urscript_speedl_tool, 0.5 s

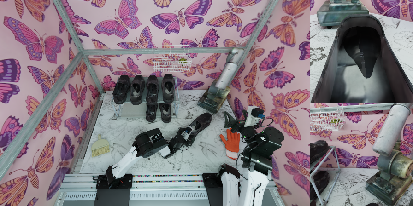R 386 517 364, -11 4 99, 99 3 11, 92. L 239 827 416, 74 17 66, 67 0 -75, 75. Camera 868, -1 77 64, 100 1 0

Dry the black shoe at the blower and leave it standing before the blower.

speedl(in_tool([0.000, 0.000, 0.000, 0.00, 0.00, 0.00]), a=5) # right
rq_move(0) # right
speedl(in_tool([0.001, -0.001, 0.000, 0.01, -0.01, -0.01]), a=5) # left
rq_move(0) # left
